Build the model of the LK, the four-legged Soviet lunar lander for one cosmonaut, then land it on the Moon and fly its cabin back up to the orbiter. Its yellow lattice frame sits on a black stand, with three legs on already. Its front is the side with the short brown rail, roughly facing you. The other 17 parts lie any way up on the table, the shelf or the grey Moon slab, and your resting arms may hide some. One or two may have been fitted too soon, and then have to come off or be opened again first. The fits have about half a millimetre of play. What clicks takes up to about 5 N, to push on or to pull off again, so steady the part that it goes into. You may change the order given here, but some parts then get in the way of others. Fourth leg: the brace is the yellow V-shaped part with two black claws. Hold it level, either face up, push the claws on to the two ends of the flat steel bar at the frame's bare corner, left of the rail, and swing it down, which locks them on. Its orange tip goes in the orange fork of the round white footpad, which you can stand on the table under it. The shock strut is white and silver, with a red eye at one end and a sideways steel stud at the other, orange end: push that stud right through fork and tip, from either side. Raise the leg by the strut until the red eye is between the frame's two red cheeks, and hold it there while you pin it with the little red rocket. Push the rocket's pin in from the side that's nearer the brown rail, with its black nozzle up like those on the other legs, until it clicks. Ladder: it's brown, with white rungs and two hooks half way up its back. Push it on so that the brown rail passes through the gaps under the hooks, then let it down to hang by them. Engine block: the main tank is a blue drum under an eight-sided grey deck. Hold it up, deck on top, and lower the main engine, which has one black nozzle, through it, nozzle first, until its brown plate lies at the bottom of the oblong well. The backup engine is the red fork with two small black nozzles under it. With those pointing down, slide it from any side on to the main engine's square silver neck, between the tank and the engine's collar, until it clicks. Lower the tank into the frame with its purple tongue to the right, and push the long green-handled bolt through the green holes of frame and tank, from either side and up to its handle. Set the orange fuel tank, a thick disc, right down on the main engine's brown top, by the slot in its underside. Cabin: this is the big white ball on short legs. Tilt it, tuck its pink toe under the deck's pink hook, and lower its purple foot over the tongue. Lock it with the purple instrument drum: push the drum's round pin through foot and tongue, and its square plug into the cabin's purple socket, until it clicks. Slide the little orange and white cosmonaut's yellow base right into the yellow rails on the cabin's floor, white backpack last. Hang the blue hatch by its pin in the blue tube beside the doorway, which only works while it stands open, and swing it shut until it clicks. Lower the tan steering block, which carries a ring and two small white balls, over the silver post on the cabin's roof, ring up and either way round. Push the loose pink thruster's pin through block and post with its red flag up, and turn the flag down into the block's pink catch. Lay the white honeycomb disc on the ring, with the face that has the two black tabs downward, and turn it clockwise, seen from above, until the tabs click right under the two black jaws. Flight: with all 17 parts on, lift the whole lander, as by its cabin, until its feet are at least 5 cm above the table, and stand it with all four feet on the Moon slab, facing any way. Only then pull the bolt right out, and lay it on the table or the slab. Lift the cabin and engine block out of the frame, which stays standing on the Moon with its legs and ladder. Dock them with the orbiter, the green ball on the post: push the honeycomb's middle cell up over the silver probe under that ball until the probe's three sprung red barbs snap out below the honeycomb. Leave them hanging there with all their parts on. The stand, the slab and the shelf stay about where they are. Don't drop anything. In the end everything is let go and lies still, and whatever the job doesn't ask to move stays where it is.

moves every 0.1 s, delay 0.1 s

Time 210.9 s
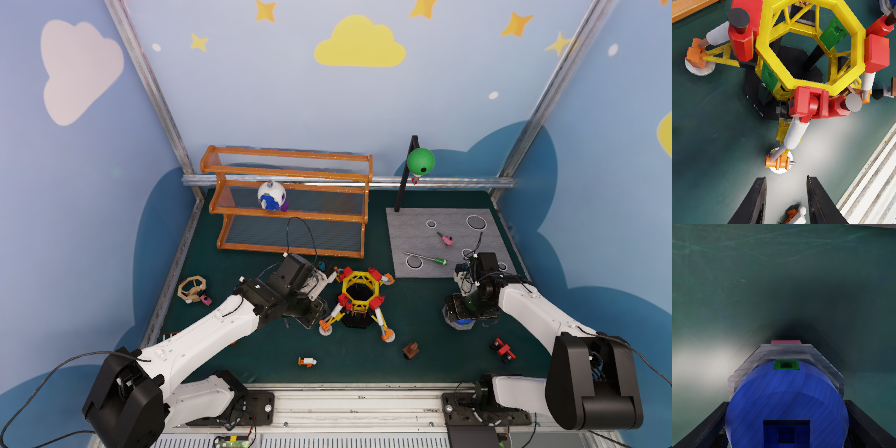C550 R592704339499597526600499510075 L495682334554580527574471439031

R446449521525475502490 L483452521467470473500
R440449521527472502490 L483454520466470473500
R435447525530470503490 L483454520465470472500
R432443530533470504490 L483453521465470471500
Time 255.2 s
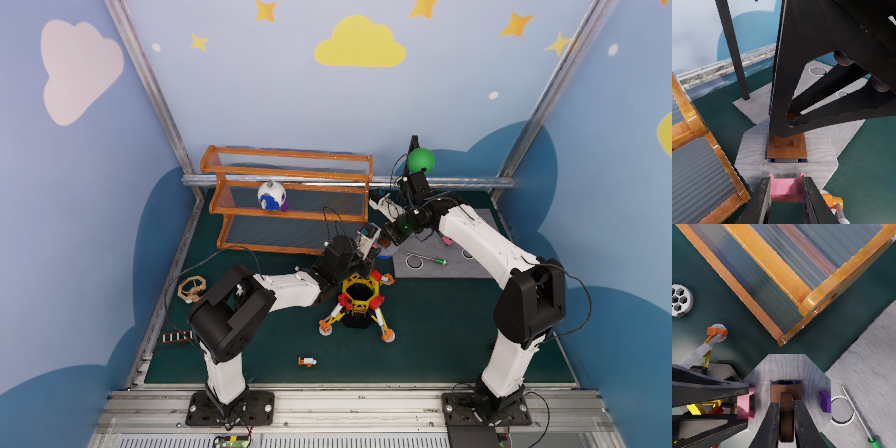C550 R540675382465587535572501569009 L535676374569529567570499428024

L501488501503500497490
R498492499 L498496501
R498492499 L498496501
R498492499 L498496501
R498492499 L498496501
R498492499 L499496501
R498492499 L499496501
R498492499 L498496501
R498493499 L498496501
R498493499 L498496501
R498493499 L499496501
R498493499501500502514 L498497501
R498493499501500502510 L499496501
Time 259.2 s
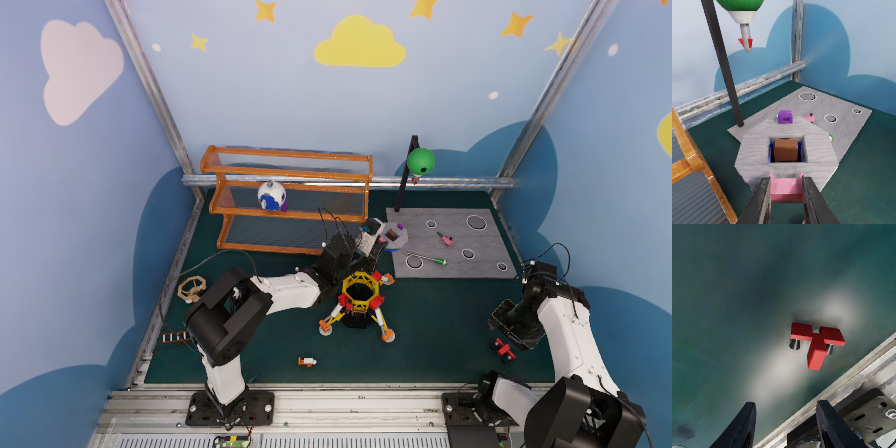C550 R613697314503600505557502418046 L537668373572519566568499426024

R509526488496507501500 L495519503495498505490
R502517497 L496518502495498505490
R501509501 L497516501496499504490
R502503503 L499513501497499503490
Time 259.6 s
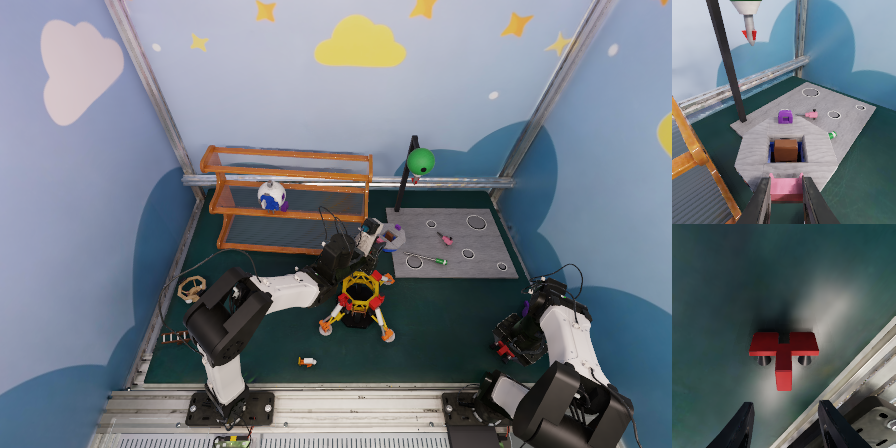C550 R615703311502600502551501414046 L536670373571523567569499428024

R501502502 L500510501498500502490
L500509501
L500509500
L501509500
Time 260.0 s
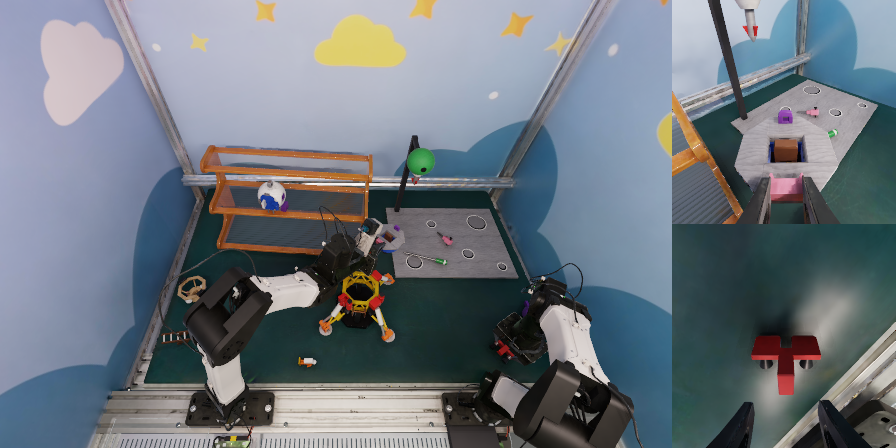C550 R615703311503600503551501414046 L535670373570523567569499428024

L501509500
L501509500
L501509500
L501509500
L501509500
L501508500
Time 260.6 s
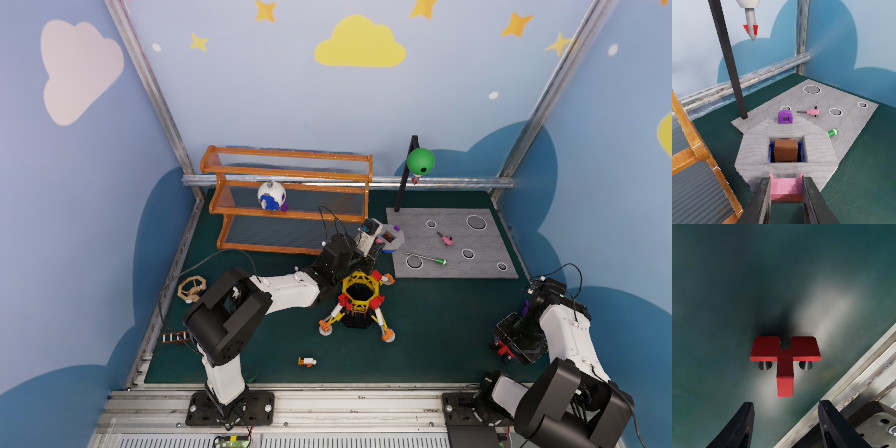C550 R615704311503600502551500414046 L535671373570523567569499428024

L501507500
L501505500
L501504500
L501504500
L501504500
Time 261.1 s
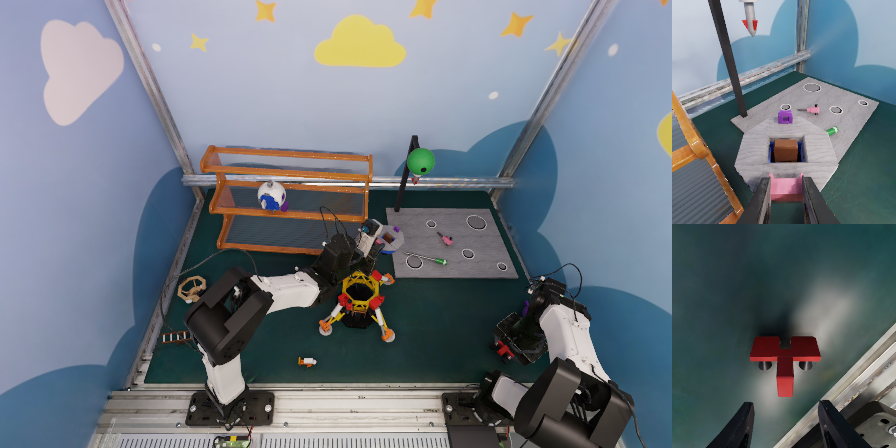C550 R615704311503600502551500414046 L535672373570524567569499428024

L501503500
L501503500
L501503500
hold
hold
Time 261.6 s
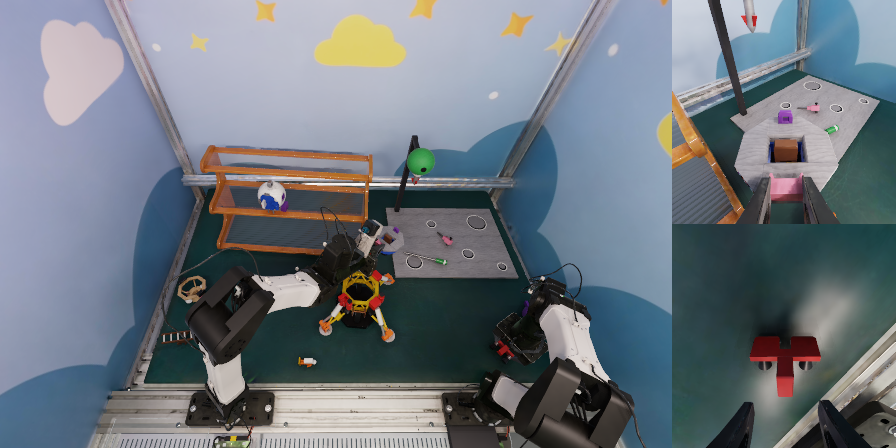C550 R615704311503600502551500414046 L535672374570525567569499428024

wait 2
R501505502
R502511504500500501500
R502510504
R502510505
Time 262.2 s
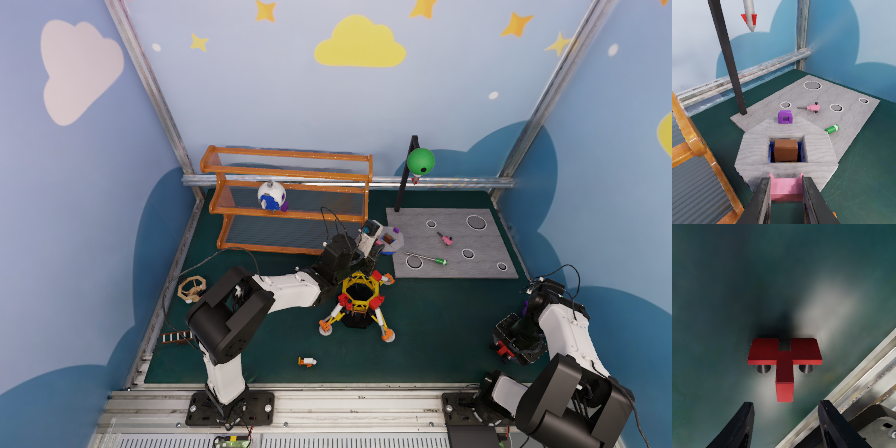C550 R615707311501600500551499414046 L535673374570525567569499428024

R502509505
R501510504
R500509503500500500500
R500508503
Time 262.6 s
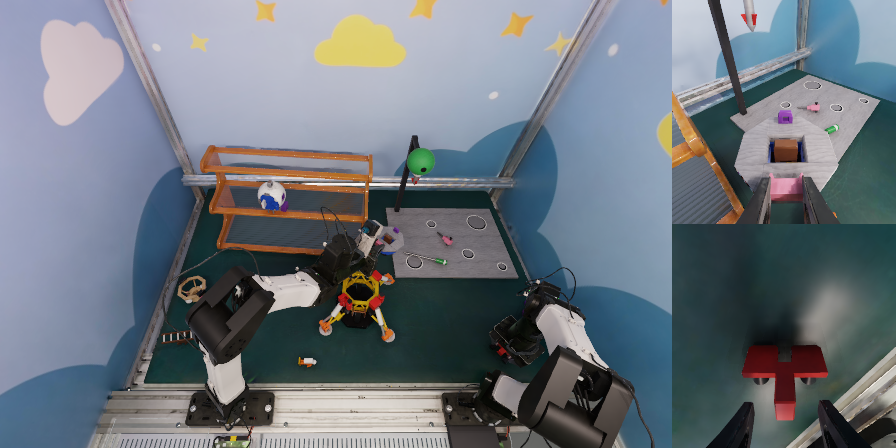C550 R615710311501600500551499414046 L535673374570525567569499428024

R500508502500500501500
R499508500
R500505501
R500502502
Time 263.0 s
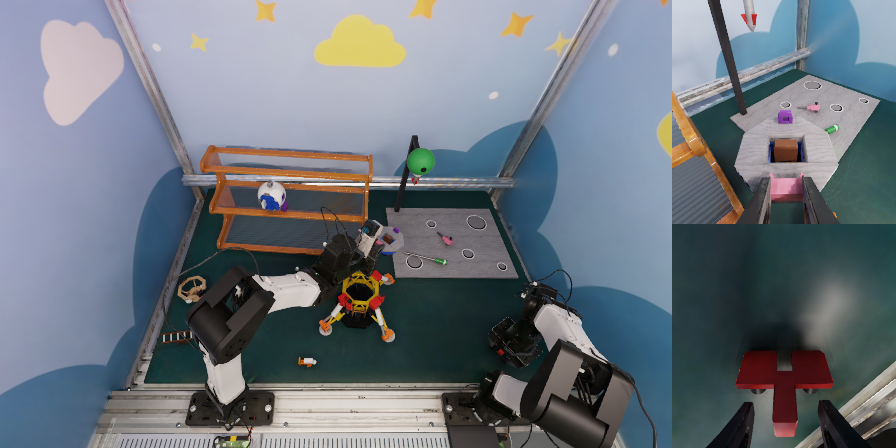C550 R615712310500600499551499414046 L535673374570525567569499428024

R501500502
R500500502
hold
hold
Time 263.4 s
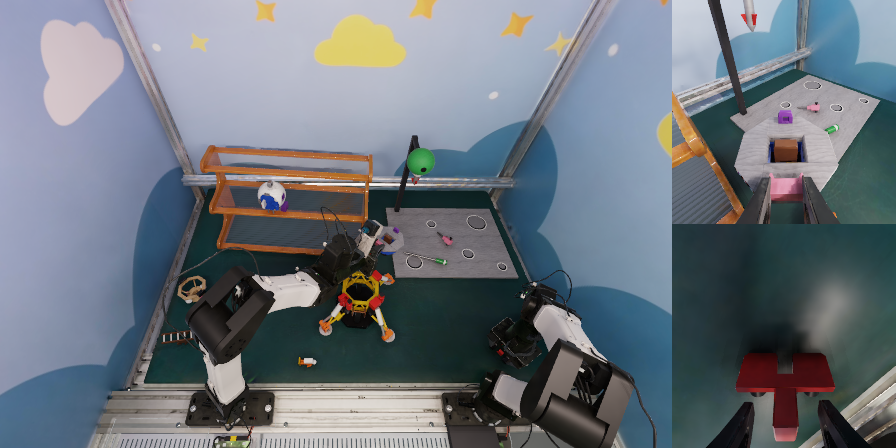C550 R615712311501600499552499414046 L535673374570525567569499428024

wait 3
R499500501500500501460
R499500501500500500460
R499500501500500500473
R500500501501501500488
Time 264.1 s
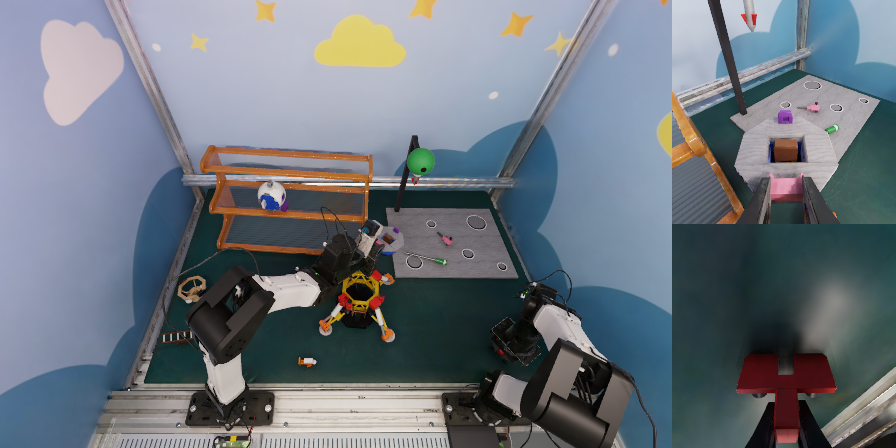C550 R615712311501600499552499414012 L535673374570525567569499428024

R500500500501501500488
R500500501501501500488
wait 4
R497495498500500502490
R494490496498500503490
R492482506504496502490
R492474517511493500490
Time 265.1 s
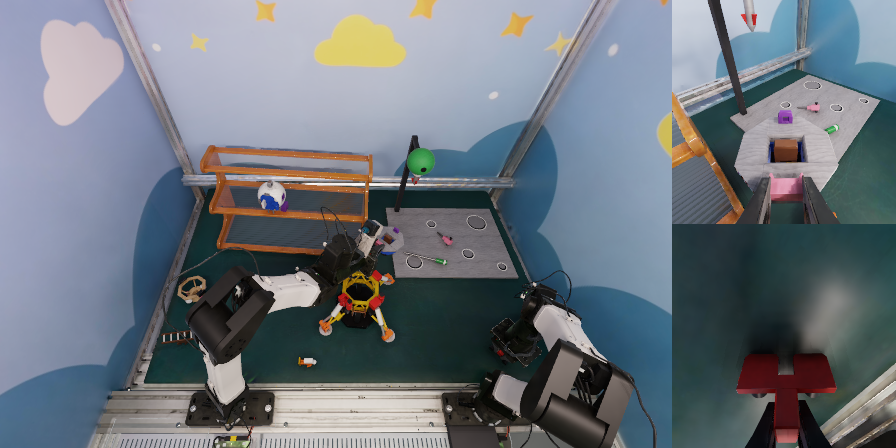C550 R614712310499600498552499414012 L535673374570525567569499428024

R487471532520486497490
R479472539526480495490
R471476542529475495490
R467480543531473495490
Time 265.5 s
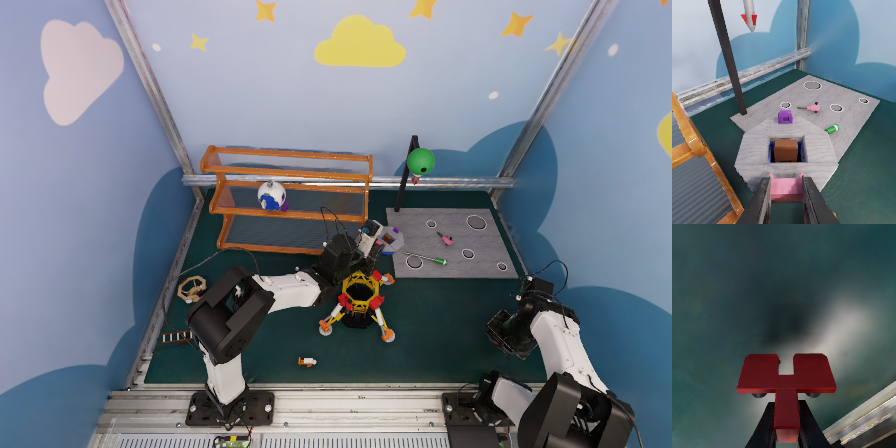C550 R609704319503598521567514427012 L535673374570525567569499428024

R464484543531471495490
R463483545532470495490
R462479548535470495490
R461475551537470495490
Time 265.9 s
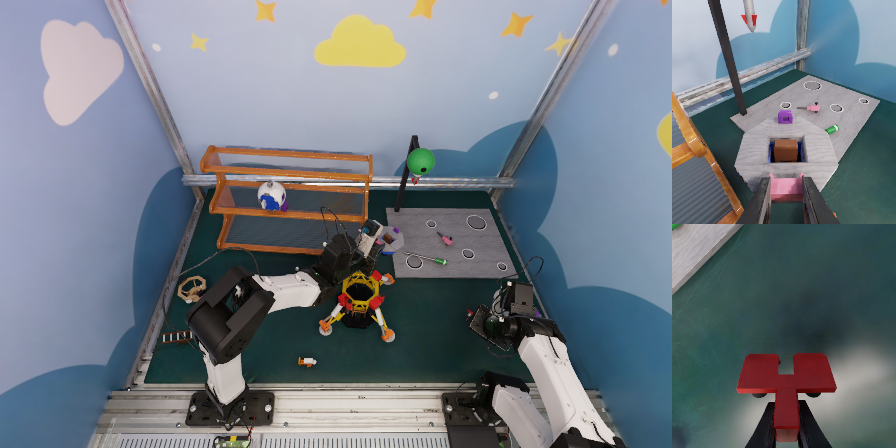C550 R597703329496588547586527457012 L535673374570525567569499428024

R459470551540469495490
R457465552542469495490
R457463549542470495490
R457461546542470495490
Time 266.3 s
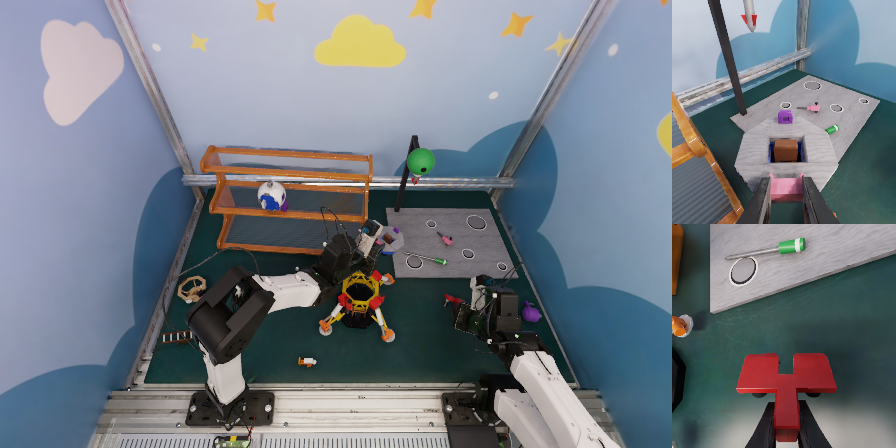C550 R584700340480570569595532495012 L535673374570525567569499428024

R460461542540472496490
R461461539539473496490
R463460536538475497490
R463458534538475497490
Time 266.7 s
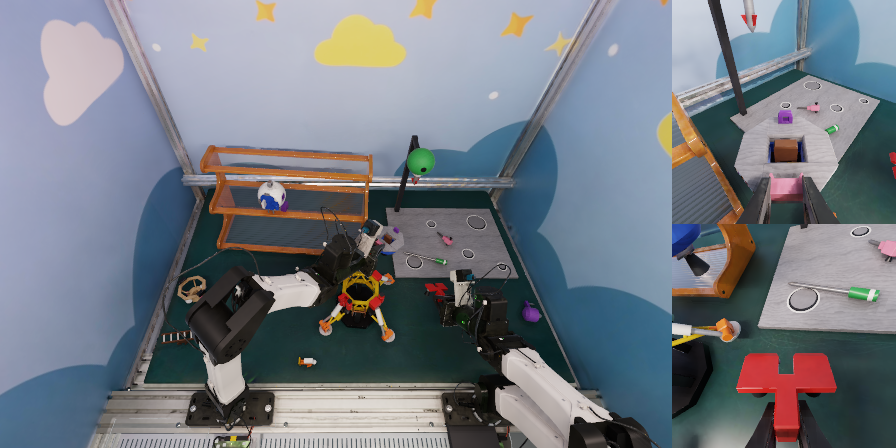C550 R574699348464554576593526526012 L535673374570525567569499428024

R464458531538476497490
R464458529537476497490
R464463528535476497490
R465469527532477497490
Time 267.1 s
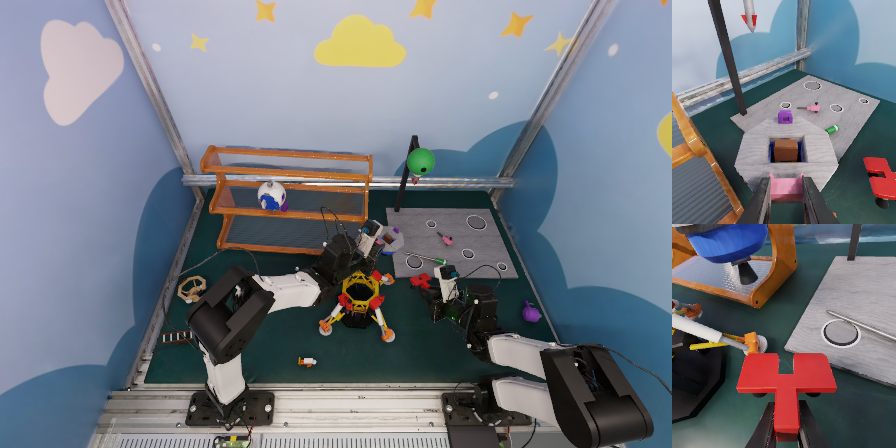C550 R565700354449541575585516549012 L535672374570525567569499428024

R467477530525480498490
R470479534521484499490
R473472533520488501490
R476468528518491501490
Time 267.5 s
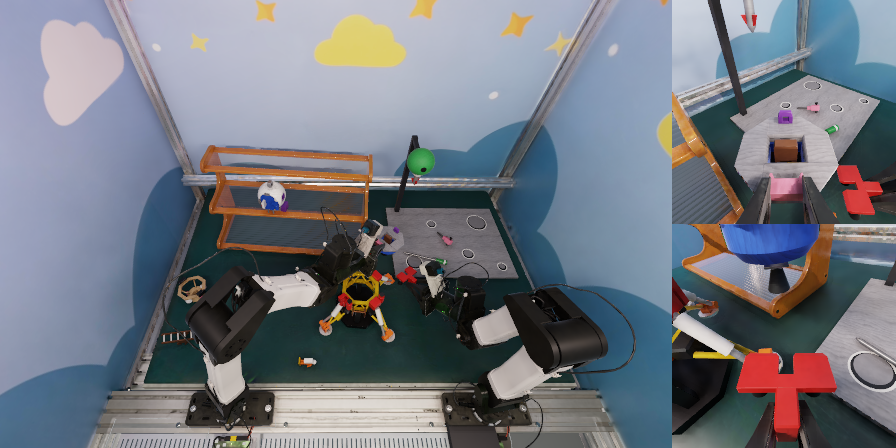C550 R558701362438535570577508563012 L535672374570525567569499428024

R483470519515494502490
R489475513512496501490
R493483508509497501490
R494486506507497501490
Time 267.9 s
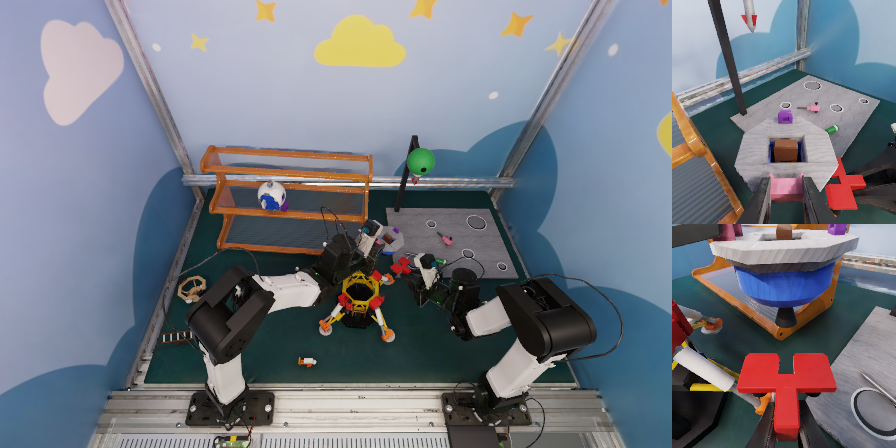C550 R555697365436530571575504566012 L535673374570525567569499428024

R494486506507497501490
R494486506507497501490
R495486507507498501490
R495486507506498501490
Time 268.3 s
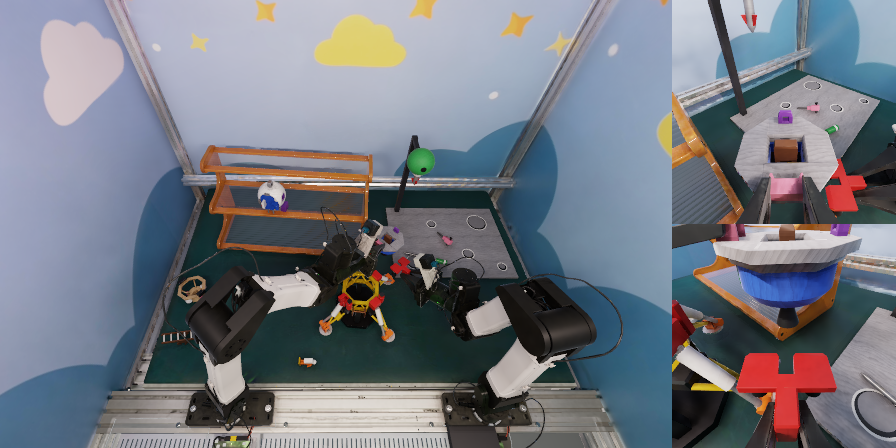C550 R555697365435530570574504567012 L535672374570525567569499428024

R495486507506498501490
R495486507506498501490
R495486507506498501490
R495486507506498501490
R496488506506498501490
R497492503505499501490
R498495501503499501490
